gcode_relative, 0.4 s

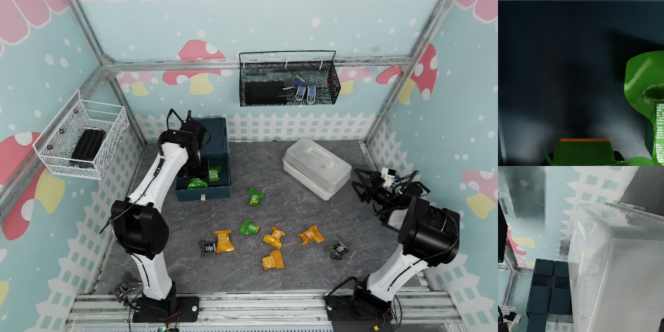R 412 -373 143, 81 58 -9, 4 -21 -98, 90. L 385 229 189, 21 3 -98, 10 -99 -1, 30. Camera -119 45 883, 63 0 -78, -1 -100 0

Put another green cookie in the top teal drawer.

T1 G91 G1 X0.0 Y0.0 Z0.0 A0.0 B0.0 C0.0 S90.1
T2 G91 G1 X0.0 Y0.4 Z0.3 A0.0 B0.0 C0.0 S0.0
